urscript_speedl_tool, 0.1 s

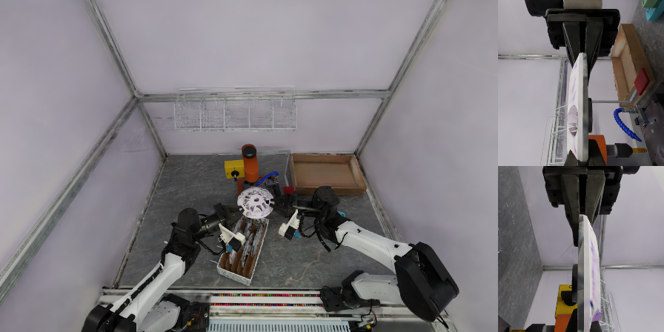R 60 623 371, -99 0 15, 0 -100 1, 6. L -34 622 348, 88 2 47, -1 100 -2, 6. Camera 882, -1 75 66, 100 2 0

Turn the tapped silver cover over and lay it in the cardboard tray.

speedl(in_tool([0.000, -0.025, -0.004, 0.05, -0.03, 0.04]), a=5) # right
rq_move(255) # right
speedl(in_tool([-0.003, -0.020, 0.002, 0.04, 0.00, 0.03]), a=5) # left
rq_move(138) # left
